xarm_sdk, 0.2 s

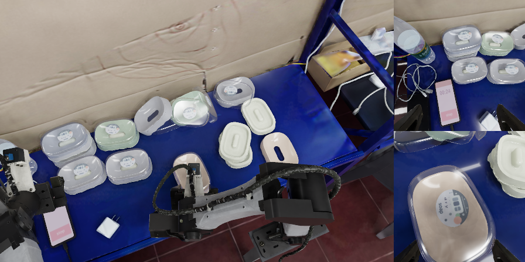R 204 -49 53, 66 -28 -70, -38 -92 1, 83. L 297 297 224, 65 -11 -75, -16 -99 0, 91. Camera -41 45 922, 42 -17 -89, -38 -93 0
right.set_servo_cartesian([204.5, -49.3, 53.2, 178.8, -45.8, -21.6])
right.set_gripper_position(757)
left.set_servo_cartesian([296.9, 296.8, 223.5, -180.0, -41.3, -9.4])
left.set_gripper_position(827)

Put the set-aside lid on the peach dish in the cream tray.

right.set_servo_cartesian([204.9, -48.5, 57.1, 179.7, -45.9, -22.4])
right.set_gripper_position(700)
left.set_servo_cartesian([296.9, 296.9, 223.5, -180.0, -41.2, -9.3])
left.set_gripper_position(820)
